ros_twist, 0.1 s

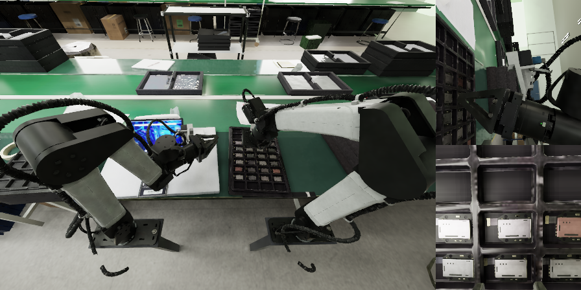R 317 -158 54, 36 0 -93, -7 -100 -3, 33. L 282 -1 133, 57 -82 -2, -7 -7 99, 22. Camera -77 -1 558, 62 -2 -79, -2 -100 1

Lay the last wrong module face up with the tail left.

right_twist: {linear: {x: -0.107, y: -0.024, z: 0.165}, angular: {x: -0.03, y: -0.08, z: 0.00}}
right_gripper: {position: 0.032}
left_twist: {linear: {x: 0.000, y: 0.000, z: 0.000}, angular: {x: 0.00, y: 0.00, z: 0.00}}
left_gripper: {position: 0.023}
